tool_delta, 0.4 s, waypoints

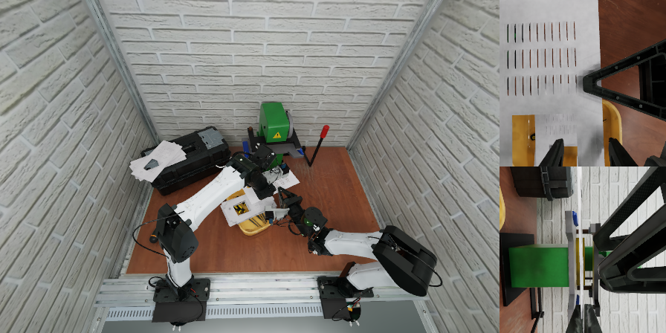R 143 691 424, -45 0 89, 0 -100 0, 2. L 89 671 409, 41 89 22, 44 2 -90, 38. Camera 900, 2 79 62, 100 -3 0

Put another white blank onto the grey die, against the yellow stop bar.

R498504501499498500498 L503499474500501499501
